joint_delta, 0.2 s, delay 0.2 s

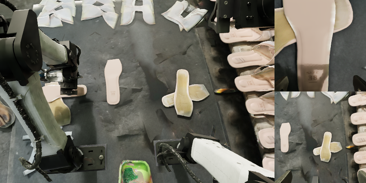R joints -13 76 98 -84 -5 -12, 268 -232 503, 47 -2 -88, 0 -100 2, 94. L joints 6 133 58 -15 -22 -87, 318 281 56, -3 37 -93, 100 5 -1, 93. Camera 46 -8 749, 30 -5 -95, -6 -100 3

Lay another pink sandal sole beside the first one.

L501500505476491501501
